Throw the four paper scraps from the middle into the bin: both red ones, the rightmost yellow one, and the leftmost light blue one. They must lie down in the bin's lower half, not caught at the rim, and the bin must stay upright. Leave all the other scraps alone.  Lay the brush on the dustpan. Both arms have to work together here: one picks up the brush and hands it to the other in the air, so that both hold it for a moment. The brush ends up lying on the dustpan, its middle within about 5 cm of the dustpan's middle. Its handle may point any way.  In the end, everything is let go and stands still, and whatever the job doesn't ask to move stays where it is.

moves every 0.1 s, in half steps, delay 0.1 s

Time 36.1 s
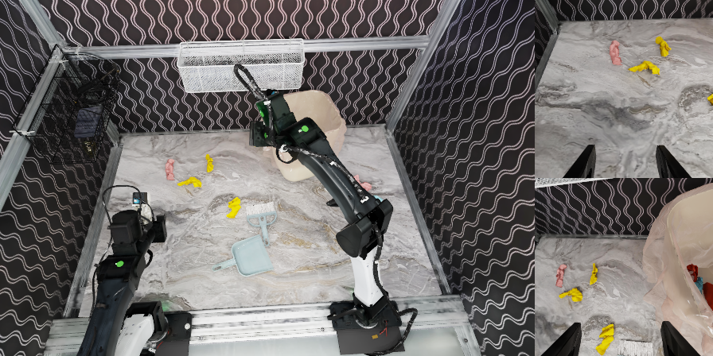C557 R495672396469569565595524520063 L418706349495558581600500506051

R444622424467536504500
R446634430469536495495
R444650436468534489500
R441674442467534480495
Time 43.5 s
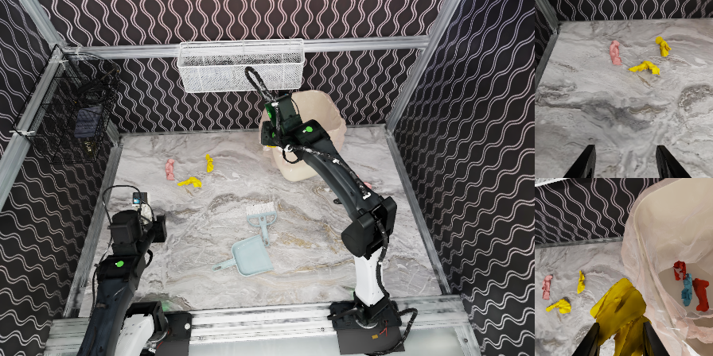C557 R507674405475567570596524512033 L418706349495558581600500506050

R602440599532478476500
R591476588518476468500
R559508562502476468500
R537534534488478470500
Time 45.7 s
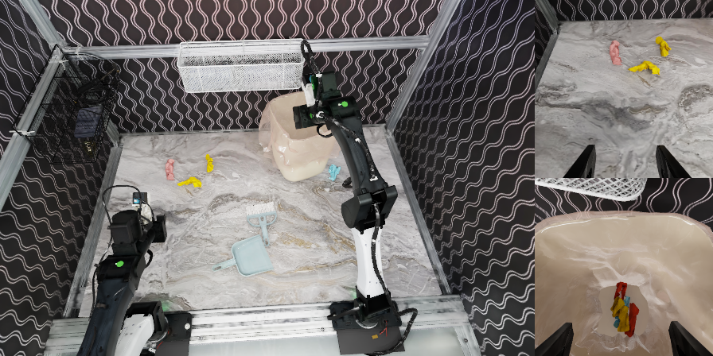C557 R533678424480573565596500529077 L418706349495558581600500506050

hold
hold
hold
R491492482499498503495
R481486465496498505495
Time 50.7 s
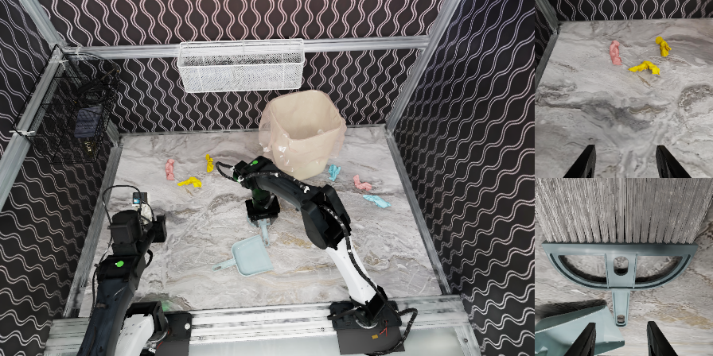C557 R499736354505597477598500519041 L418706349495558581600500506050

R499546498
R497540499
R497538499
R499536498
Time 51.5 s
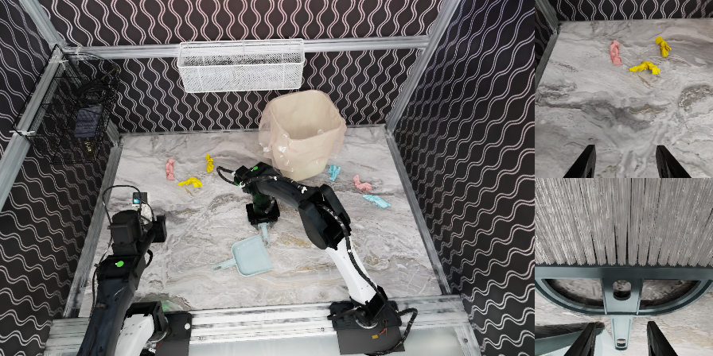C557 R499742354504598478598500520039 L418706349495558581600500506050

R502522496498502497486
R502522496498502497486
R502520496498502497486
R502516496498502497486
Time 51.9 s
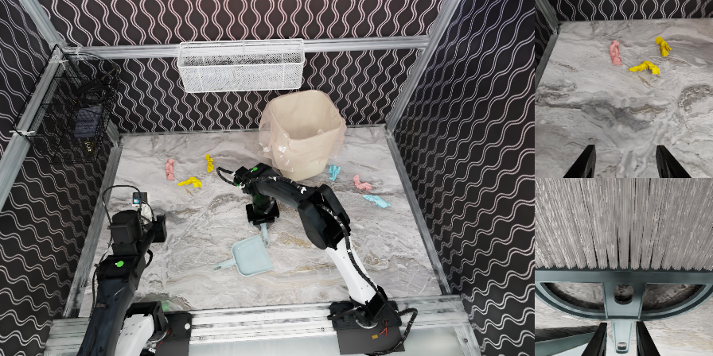C557 R499743354504598478598500520021 L418706349495558581600500506050

R501508497499502498488
R502506499499500498490
R502506499499500498493
R502506499499500498493
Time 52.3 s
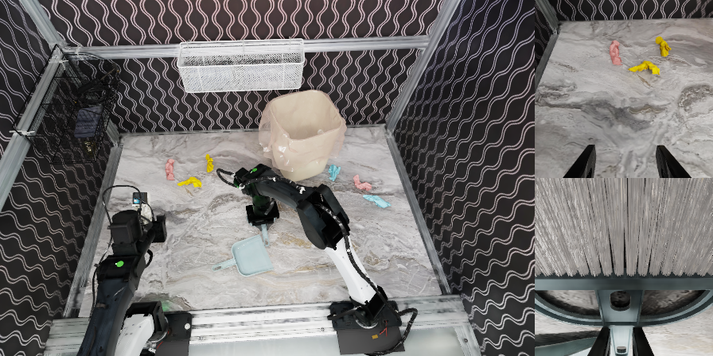C557 R499744354505597478598500519017 L418706349495558581600500506050

R502506499
R502506499
R502506499
R502504499
R502504499
R502504499
R502504499
R502504499
R502504499
R502504499
R502504499
R502504499
R502504499
R500486500500504500490 L519496493501508502500
R499466498501510502490 L538494486502516503500
R483432499500530507490 L577488469505534509500
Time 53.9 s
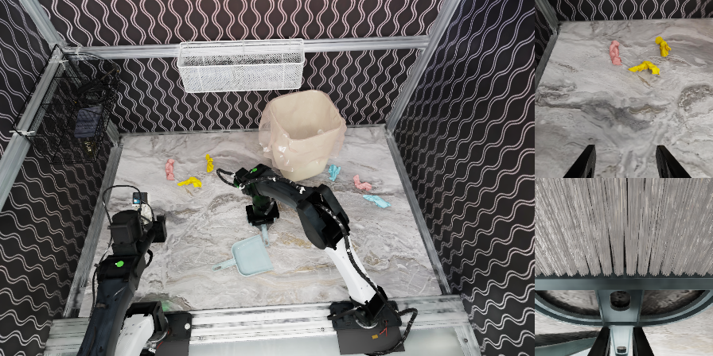C557 R499744354505597478598500518017 L419706349496558581600500505050

R467400499501548513490 L607486453507550512500
R443370499501568521490 L631490442508562516500
R425352496501580528490 L640498438507566519500
R419342491497586530490 L640504441508564521500
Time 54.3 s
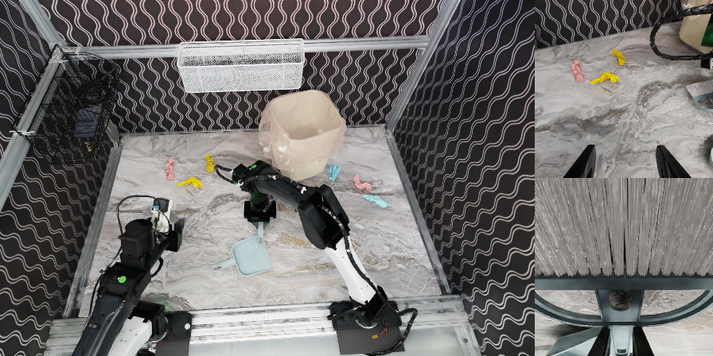C557 R495739354498597476600501496017 L439699343519550584597505475050

R419336486495586534490 L633508445510560520500
R427346488494576532490 L605512464511544514500
R438356491491568531490 L587514485512532512500
R450376495493552527490 L553516510510516505500
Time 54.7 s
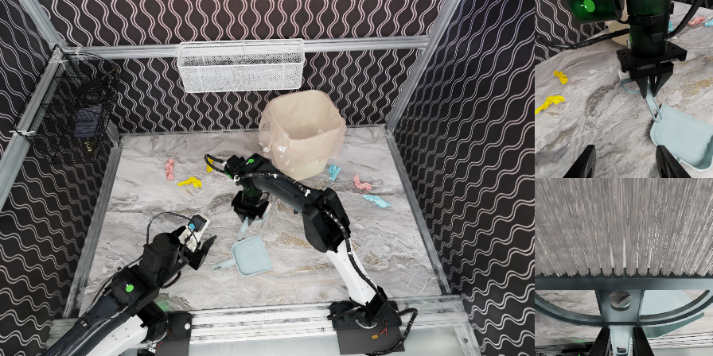C557 R484727352481595477591508459017 L462700333545550574581513443050

R463388497496540524490 L532510525509506504500
R476402498501524521490 L514498522511500498500
R485410498504514518490 L509490515510500497500
R490420499506506517490 L502492508508500498500
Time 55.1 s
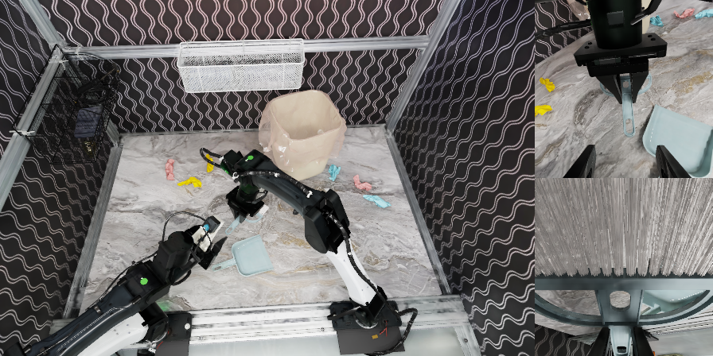C557 R479721352474594477581508441017 L467703335547551572577516439050

R493422500509504518490 L499494505506498499500
R491422501510502520490 L499498505
R491422501510500520490 L498498504
R492426502510500517490
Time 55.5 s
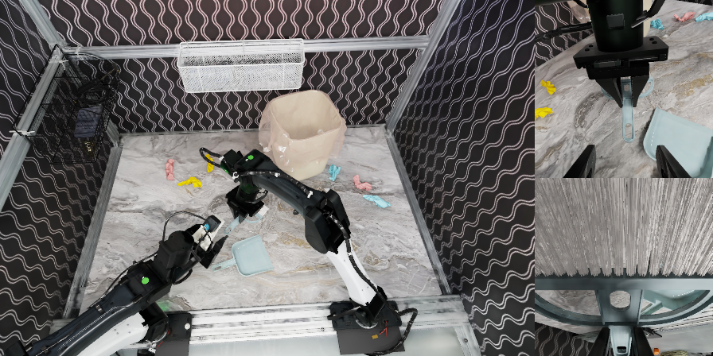C557 R479720351472593476579508439017 L468703335547549573578516439050

R495442503508500514490
R498464504505500509490
R501488502
R501504502
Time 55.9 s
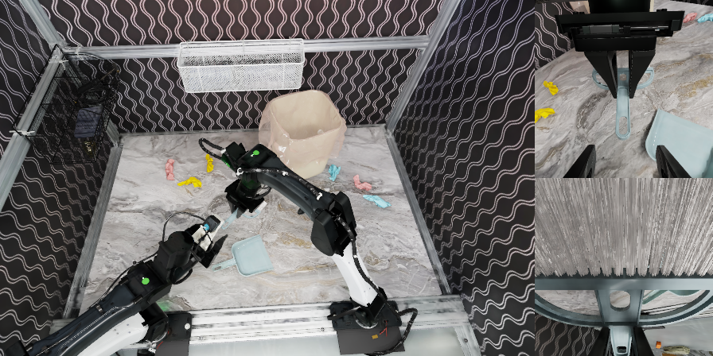C557 R477711352465592480578517440017 L467703336547548574578517440050

R502506503
R500506504
R500506504
R500508504
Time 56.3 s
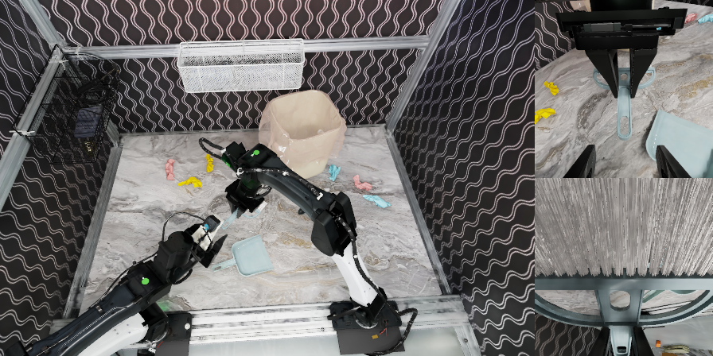C557 R478710351465592480578517440017 L467703336546548574578517440050

R501510502
R501510502
R500510500
R500510500
R500510500 L503508510
R500510500 L508516521
R500510500 L518524534501502502500
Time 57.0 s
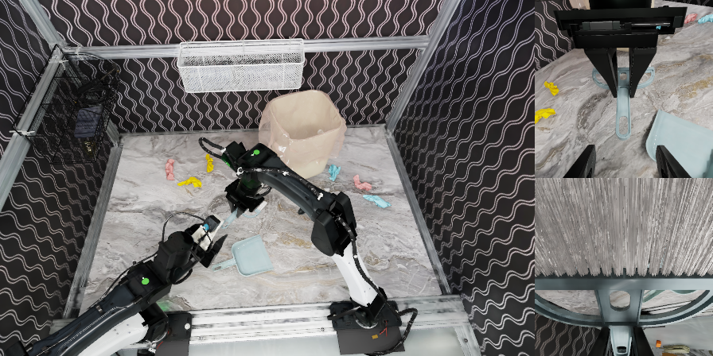C557 R477710351465592480578517440017 L467703336546548575578517440050

R500508500 L524528544
R502508499 L528522539
L527508533504506495500
L522492521505506492500
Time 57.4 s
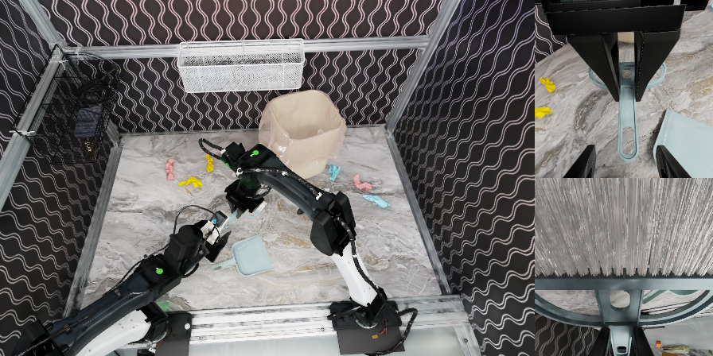C557 R477711351466592480578516440017 L469710342543552574578519441050

L518488517505504492500
L514492512504504495500
L512494509
L511496507
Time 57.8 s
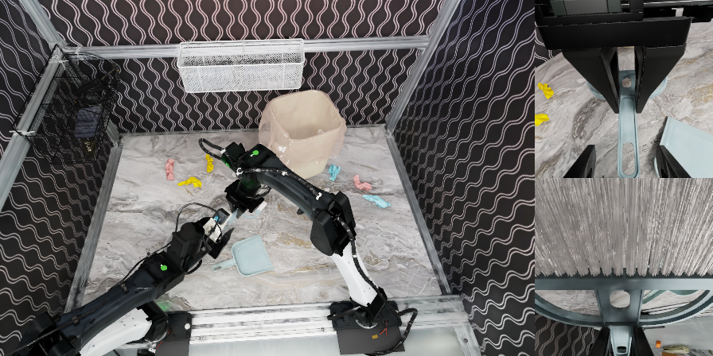C557 R477711351466592480578516440017 L471709344545549575578519441050

L511498507
L509500506499502498493
L508500505499502498493
R501496502 L507496503499502498486
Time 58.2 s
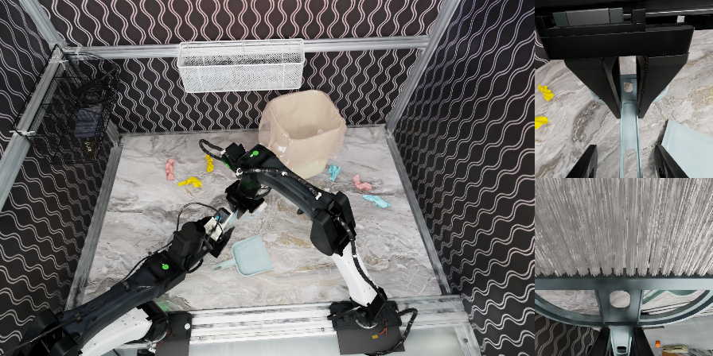C557 R478712351466592479578515440017 L472710345545549575578519441046

L507494503501502497486
L507496503501502497486
R498496501 L507496503501502497486
R498496501 L505496501499502498486
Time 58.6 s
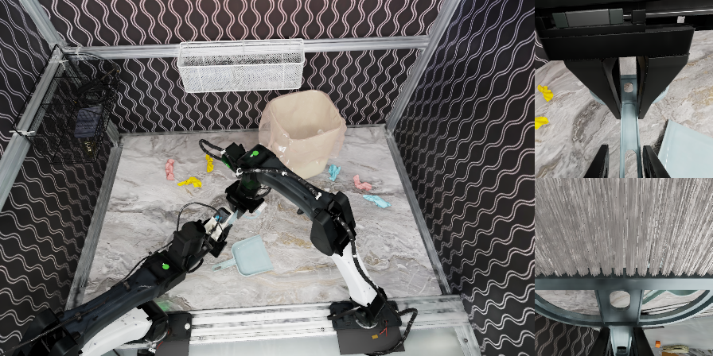C557 R478712351466592479578515440017 L472709345545549575578519441026

R498496501 L503496501499502498487
L501496502499500498489
L501496502499500498490
L501496502500500500494
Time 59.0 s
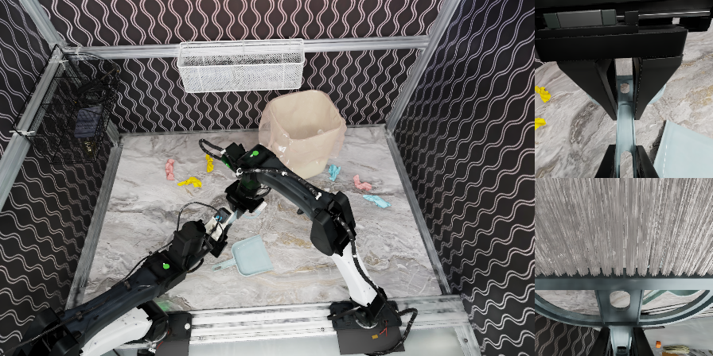C557 R478712351466592480578515440017 L472710345546549574578518440016

L501496502500500500494
L501496502500500500494
L501496502
L501496502
L500496500
L500496500
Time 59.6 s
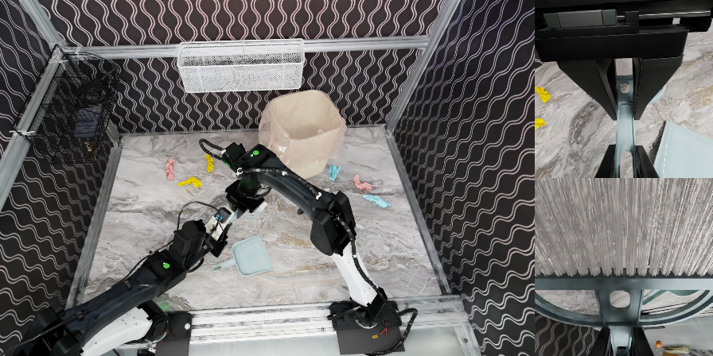C557 R478712352466592480578515439017 L472710345546549574577518439016

hold
hold
hold
hold
R498500501501500502530
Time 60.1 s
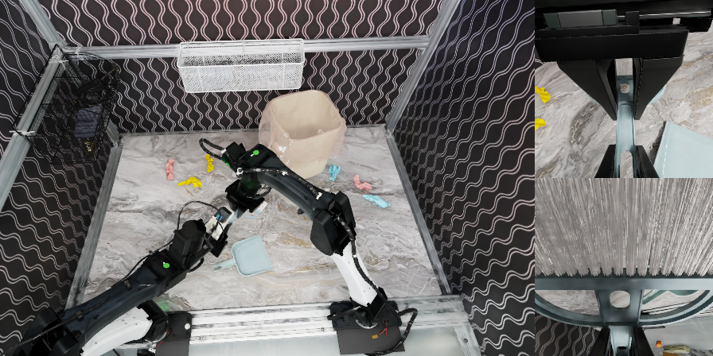C557 R478711352466592480578515439017 L472709345546549574577518439016

R498500501501500502530
R500500500501500502521
hold
hold
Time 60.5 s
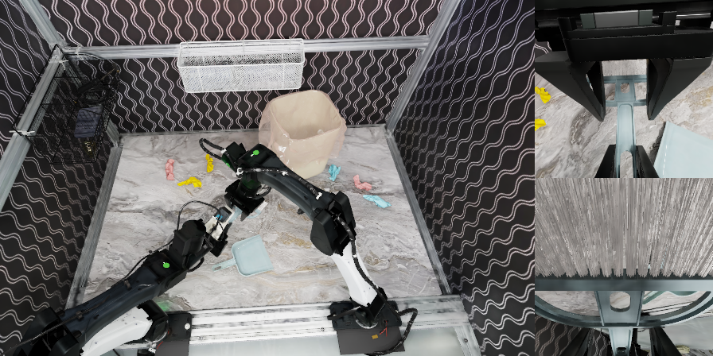C557 R478712352466592480578516440045 L472709345546549574578518439016

hold
R508482502
R516460507
R535420493511490503500 L503506489499496498490
R556390477519480505500 L506508480497490499490
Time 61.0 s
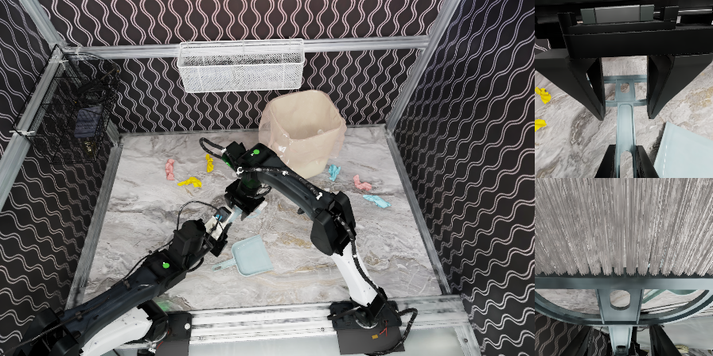C557 R478709352465592480579517440045 L472709345546548574578518440016

R584394446531468505500 L508512460497480499490
R600398425539460507500 L506518445496470498490
R596424423540460504500 L498530436490458499490
R573444439541460506500 L488544435487446501490
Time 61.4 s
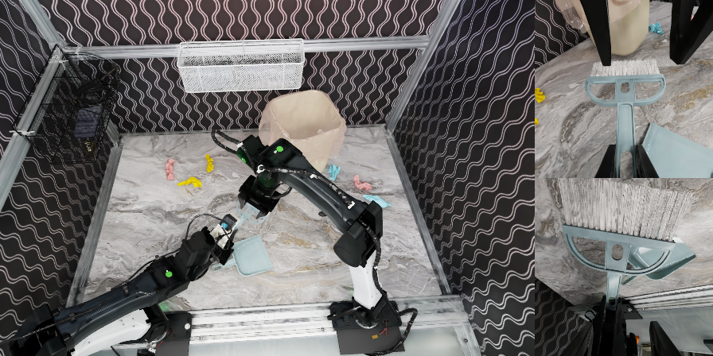C557 R492692343464593488585527454045 L478707338546547575580516442016

R540472462534466503500 L479558443480440505490
R523492477525474499500 L475556452476438507490
R506502494516484500500 L469546460484438505490
R498506504511490498500 L465540458490442506490
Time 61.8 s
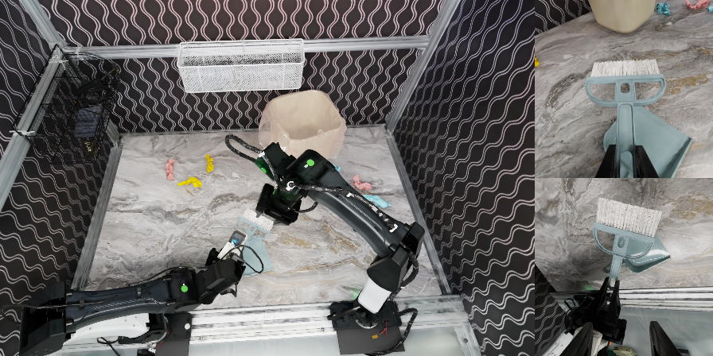C557 R501685335463593497590535472045 L482714326532556577589510456016

R492506507506494499500 L462534460500450507490
R491504505504496500500 L459526467508458509490
R490504503 L459518476512466509490
R490504503 L462512483517472508490
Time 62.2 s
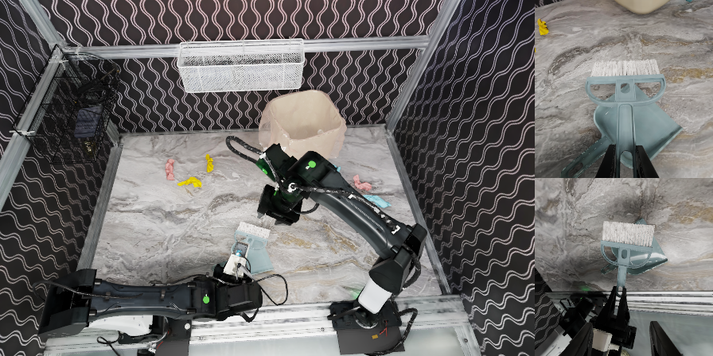C557 R502685335464593498590535476045 L483718318519560578596507472016

R490504503 L468510486520476509490
R493504504 L470510485521480511490
R495504503 L473524486521484511490
R497506502 L471534487521488511490
